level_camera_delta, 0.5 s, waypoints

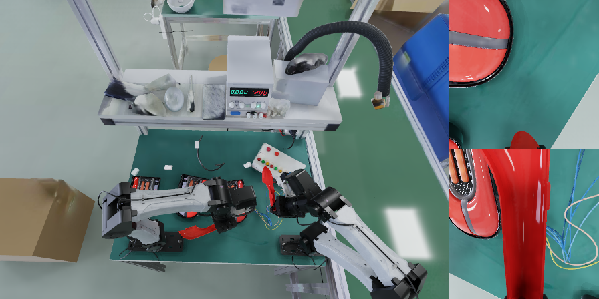R 184 839 241, -45 89 11, 89 44 6, 18. L 2 841 197, 5 100 -8, 36 -9 -93, 18. Camera 971, 1 86 50, 100 -1 0

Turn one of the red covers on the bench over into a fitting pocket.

R473456534499523537494 L528535460500517499494
